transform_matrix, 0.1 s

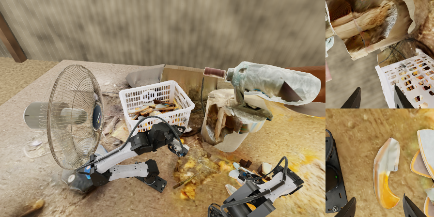R 133 -260 109, 4 34 -94, 98 -18 -2, 61. L 192 139 286, 90 -33 -29, -18 34 -93, 42. Camera -343 -53 951, 64 37 -67, 50 -87 0
right matrix: 0.170 0.984 0.044 0.133 0.924 -0.175 0.339 -0.260 0.341 -0.017 -0.940 0.109; gripper: 0.061
left matrix: -0.406 -0.176 0.897 0.192 -0.881 0.335 -0.333 0.139 -0.242 -0.926 -0.291 0.286; gripper: 0.042

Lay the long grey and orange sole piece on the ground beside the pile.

right matrix: 0.168 0.984 0.053 0.135 0.924 -0.176 0.340 -0.260 0.344 -0.008 -0.939 0.111; gripper: 0.062
